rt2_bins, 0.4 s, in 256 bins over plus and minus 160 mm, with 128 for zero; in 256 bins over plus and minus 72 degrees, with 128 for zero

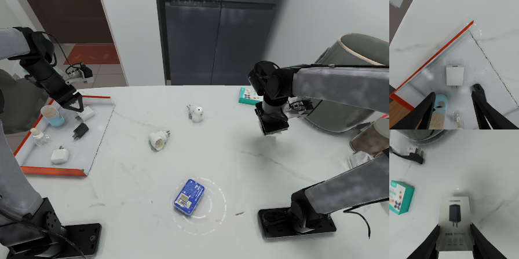R 279 -302 85, 23 -33 -92, -97 -11 -20, 47. L 425 365 74, 11 -12 -99, -71 -71 0, 68. Camera -84 -2 563, 60 -8 -79, -9 -100 4

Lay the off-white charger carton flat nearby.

0 135 151 107 93 139 151 130 128 128 128 128 128 128 68
